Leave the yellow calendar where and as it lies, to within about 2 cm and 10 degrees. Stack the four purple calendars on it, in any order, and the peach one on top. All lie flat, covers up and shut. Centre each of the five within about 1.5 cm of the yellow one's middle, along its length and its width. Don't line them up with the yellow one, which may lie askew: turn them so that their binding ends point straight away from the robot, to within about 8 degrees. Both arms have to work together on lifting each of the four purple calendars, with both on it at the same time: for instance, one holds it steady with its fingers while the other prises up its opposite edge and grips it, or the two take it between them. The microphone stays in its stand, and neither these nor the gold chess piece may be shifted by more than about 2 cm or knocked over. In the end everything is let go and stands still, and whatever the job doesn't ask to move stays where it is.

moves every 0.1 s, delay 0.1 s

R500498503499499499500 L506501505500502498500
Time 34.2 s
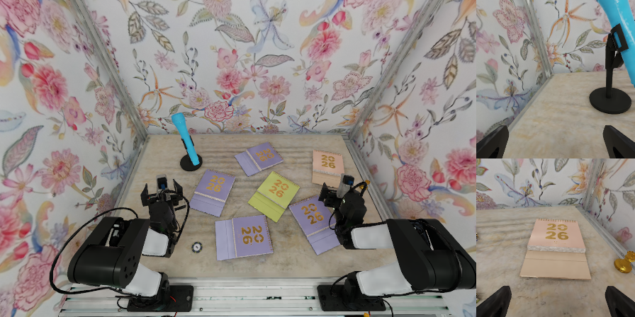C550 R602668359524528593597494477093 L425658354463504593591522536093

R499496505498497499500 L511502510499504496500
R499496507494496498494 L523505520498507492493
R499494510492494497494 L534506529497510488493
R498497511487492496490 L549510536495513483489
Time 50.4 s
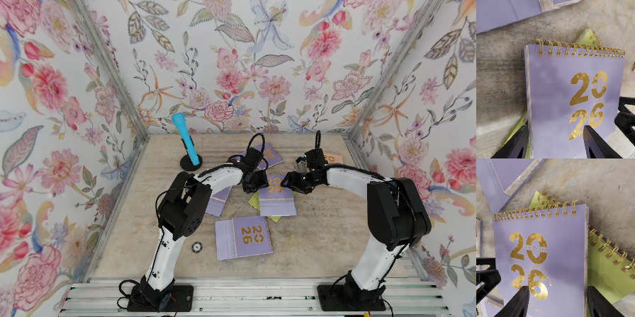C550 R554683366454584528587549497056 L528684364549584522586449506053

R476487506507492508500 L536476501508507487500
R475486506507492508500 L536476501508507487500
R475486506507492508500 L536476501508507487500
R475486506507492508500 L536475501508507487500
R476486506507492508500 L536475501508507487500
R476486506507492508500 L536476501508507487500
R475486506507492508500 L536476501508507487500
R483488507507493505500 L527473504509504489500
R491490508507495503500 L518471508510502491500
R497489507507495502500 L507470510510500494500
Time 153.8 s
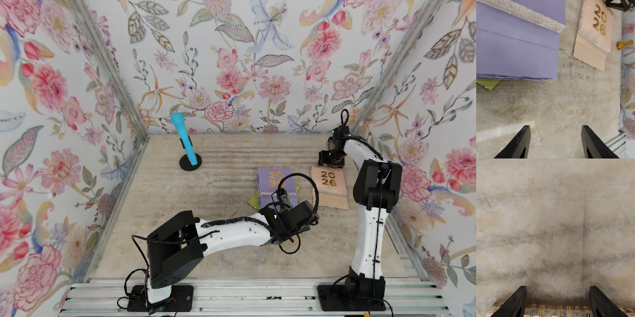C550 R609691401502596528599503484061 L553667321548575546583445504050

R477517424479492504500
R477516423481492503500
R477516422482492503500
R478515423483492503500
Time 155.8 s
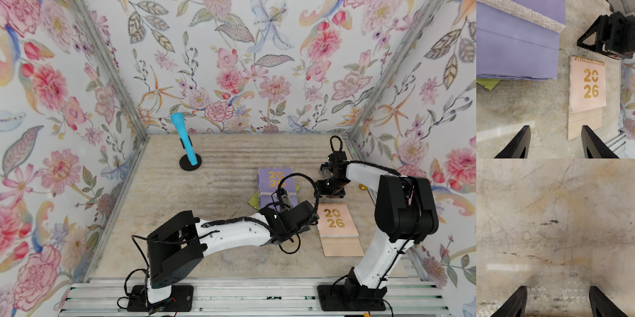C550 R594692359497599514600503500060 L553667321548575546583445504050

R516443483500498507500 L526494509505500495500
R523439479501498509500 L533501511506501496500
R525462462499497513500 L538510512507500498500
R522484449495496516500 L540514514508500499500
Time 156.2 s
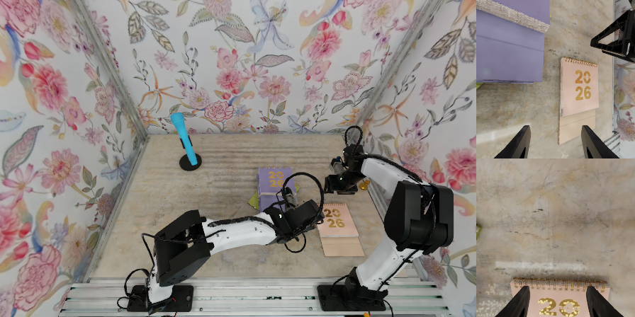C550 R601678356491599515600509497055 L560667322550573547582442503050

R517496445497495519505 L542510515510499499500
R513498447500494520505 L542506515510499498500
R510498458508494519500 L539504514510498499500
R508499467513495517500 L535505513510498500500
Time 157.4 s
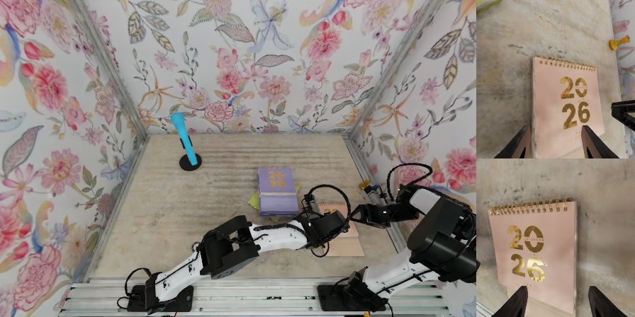C550 R615683329458588521590543497060 L581681327548568556582443497050

R496495500504498501500 L505499505503499499500
R496495499504498501500 L505499505503499499500
R496495500503498501500 L504500504
R497496499 L502500502
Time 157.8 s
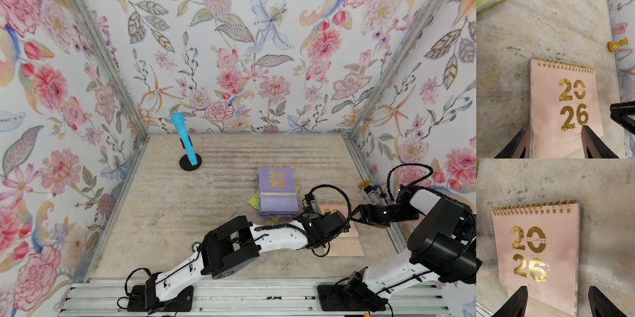C550 R615682329458588523590544499060 L582681327548566557582443497050

R498498499
R499500499
R499500498
hold
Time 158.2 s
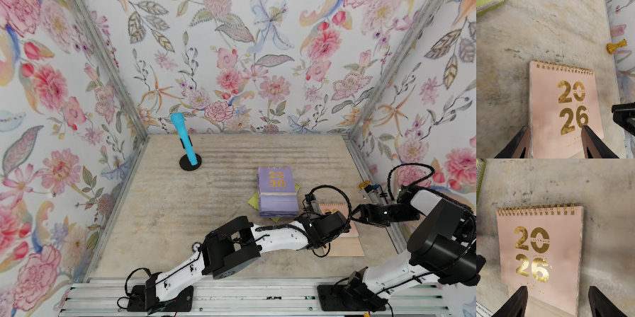C550 R615681329457587525590544501060 L582681328548566558582443497050

R499500498
hold
hold
hold
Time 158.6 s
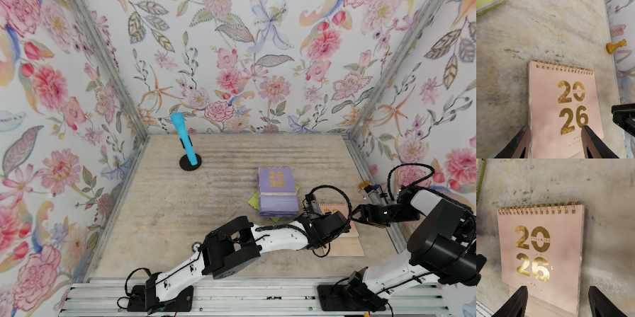C550 R614681329457587524590544501060 L582681328548565558582443497050

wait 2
R497503501500501500500 L498509499499501501500
R494506502499502500500 L496518498498502502500
R493511503499503500500 L497523498497502502500
R494513506501504499500 L497528497496503502500
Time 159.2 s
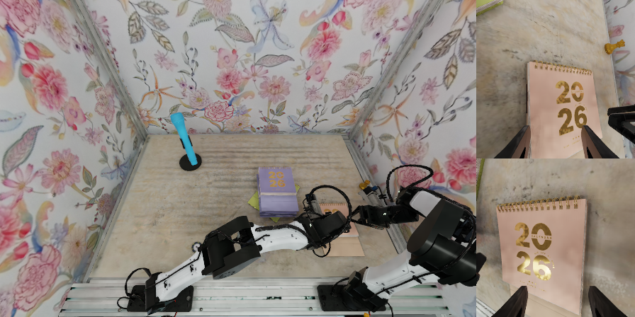C550 R613682328456587523589546499060 L583681328549565558582442496050

R496517506500503499500 L496529497496503502500
R498519506 L496527498497503502500
R503513508502502498500 L498517500499501501500
R506509507503501498500 L501508502501500500500
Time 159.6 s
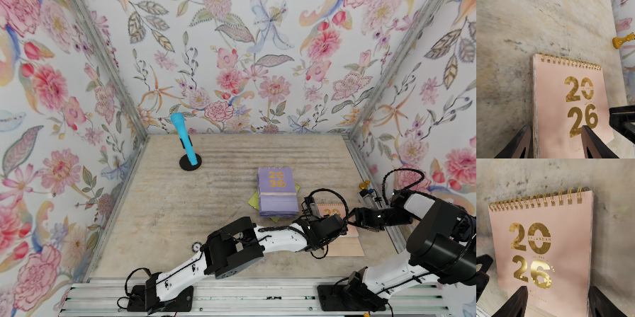C550 R611686327456587523589545497060 L583686327549566557582443495050

R505506506 L500505502
R504506505 L498504503
R502506504 L498503503
R501505503 L498503502
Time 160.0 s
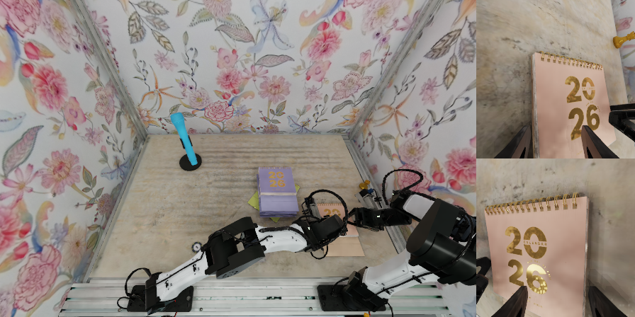C550 R612687328458587525590544498060 L583687327550565557582443495050

R501505503 L497504502
R501505503 L497504502
R501505502 L497504502
R500503502 L497504502
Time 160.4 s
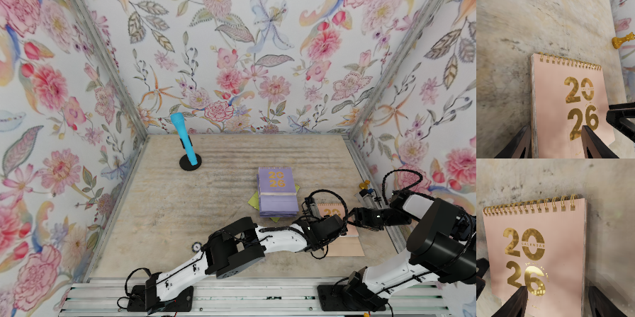C550 R612688329458587525590544498060 L583687328550565558581442495050

L497505501
L498505500
L498504500
L498503500
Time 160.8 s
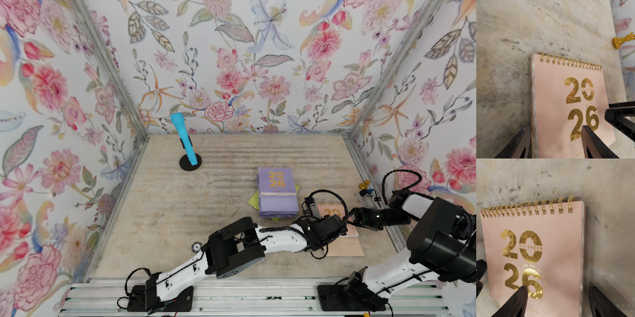C550 R612688329458587526590544498060 L583687328550565558582442495050

L498502500
L499501499
hold
hold
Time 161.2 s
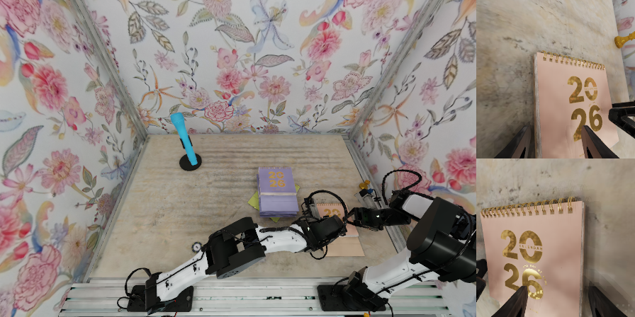C550 R612688329458587526590544498060 L583688328549565557582443495050

hold
R499502499 L501503500
R498503499 L503506500499499501500
R493503497498499502500 L510506498498500500500
R488503495497499504500 L517503496498502498500
R482502492496499506500 L519498493497503496500
R477502489495499508500 L519495488496504494500
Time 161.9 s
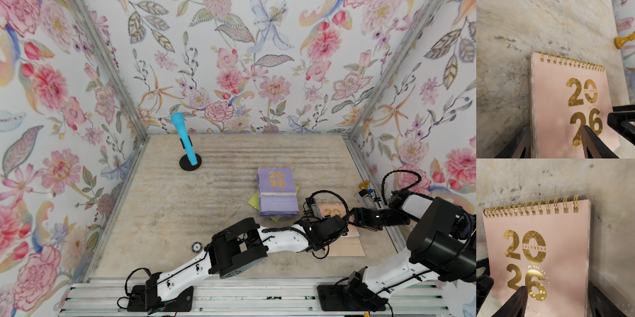C550 R612688329457586526589545497060 L585689328549565558582443495049

R472500482493498511500 L523486483497505490500
R466499476492498513500 L527477477497506487500
R465498471492498513500 L525472473497505486500
R464497466492498513500 L524468470498505485500
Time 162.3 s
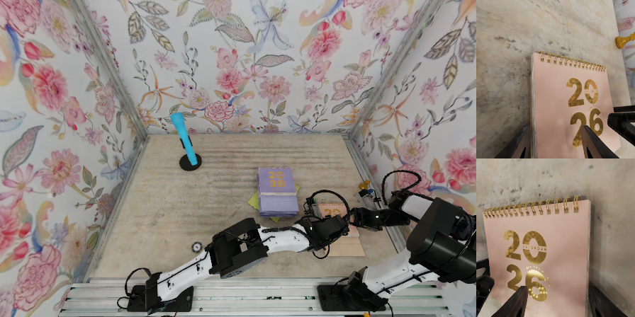C550 R612688329458587527590544497060 L585689328548565559582443495049

R464497465491498514500 L524468469497505485500
R465497466490498514500 L524468468496506485500
R467497471490497514500 L526468470496507485500
R468497473490497514500 L527468472495508485500
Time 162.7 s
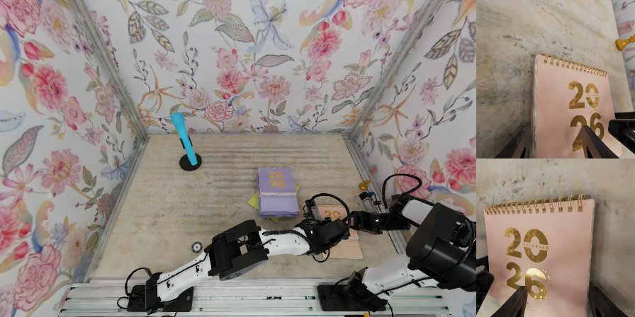C550 R610688326458586528590544498061 L584689327546564561583444496049

R469497474490497514500 L528468473495508485500
R469497474490498514500 L528468473495508485500
R469497474490498514500 L528468473495508485500
R469497475489498514500 L528468473495508485500
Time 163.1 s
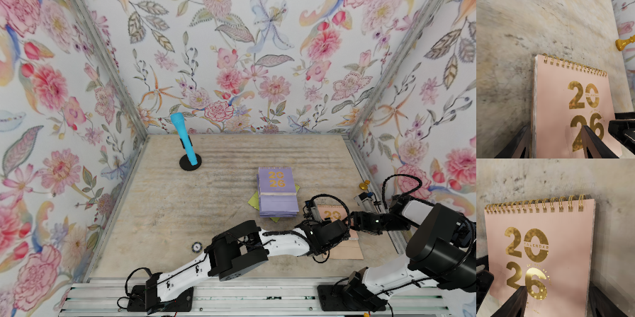C550 R610688326458586528590544498061 L584689327546564562582444496049

R469497475489498514500 L528468473495508485500
R469497475489498514500 L528468473495509485500
R470496477491498514500 L529463475496508484500
R470494480492498514500 L530457477497508482500
R471493483494498513500 L531452479498507481500
R473491486495498513500 L532447482499507480500
R473488490496498513500 L531443484499507480500
R473485493497498513500 L531439486499507479500
R471481497498498512500 L528436489499508480500
R469476500498498512500 L525434491499508480500
R466470504498498512500 L522428494499509480500
R465466506499498512500 L522423495499509479500
R465465506499499512500 L523421495499510479500
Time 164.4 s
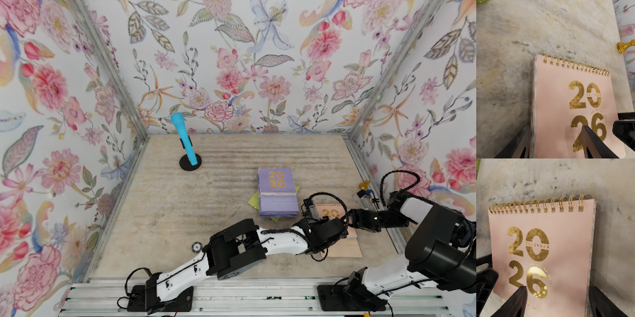C550 R608686328457586527590545499061 L581687328545564562583444497049

R466467504499499512500 L523421494500510479500
R468472501499499513500 L525425491500510479500
R470475499499499513500 L527430489500510479500
R472480497499499512500 L530434487500510479500
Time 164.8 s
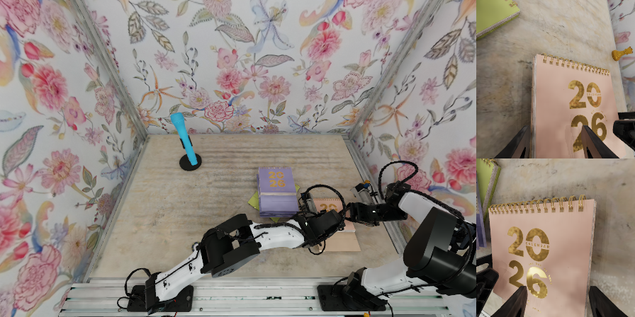C550 R605681331457586527590544499061 L579682331546564561583444497049

R473481497499499512500 L531436486500509479500
R474482497500498512500 L532437485500509478500
R475482496500498512500 L532437485500509478500
R475482497500498512500 L533436485500509478500
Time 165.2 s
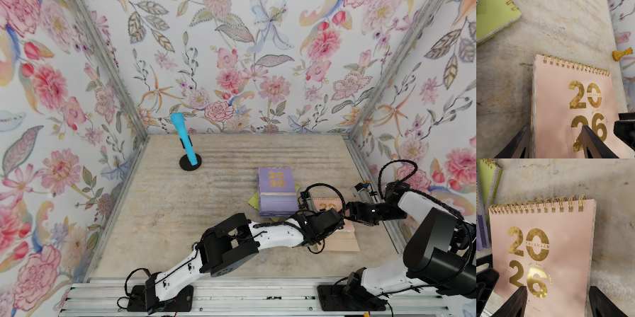C550 R605680331457586527589545498061 L578682332545565561583445497049

R476482497501498511500 L533436485500509478500
R476482497501497511500 L533436485500509478500
R476482497501497511500 L533436485500509478500
R476477495499498511500 L534427485500510477500
R476472493498499511500 L534418484500512477500
R476462493497500509500 L531406484499514478500
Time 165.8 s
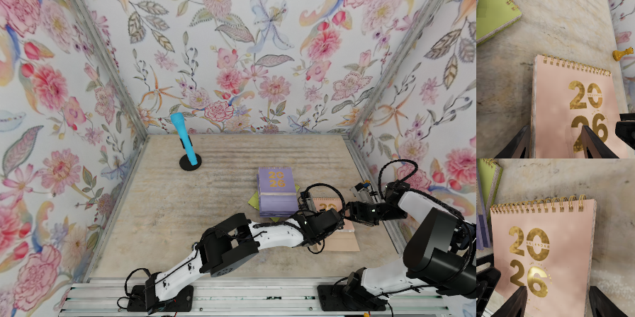C550 R604679331457586526589545497061 L578682332545565561583445497049

R476454494497501507500 L528396485499515478500
R474446498498501506500 L523386488499515477500
R472444500498501506500 L520382490500516477500
R469448503499501506500 L516385492501515477500
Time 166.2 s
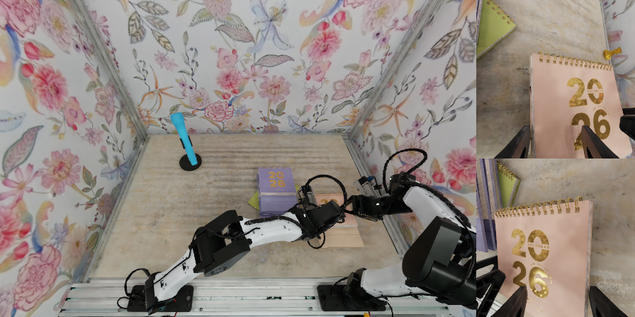C550 R603668332458586528589545496061 L577672332548567557583445494050

R467454505499500506500 L513391494502514477500
R465467509500499507500 L510409496502512477500
R464477515501499507500 L509424498503511477500
R461485517500499507500 L507435499503511478500
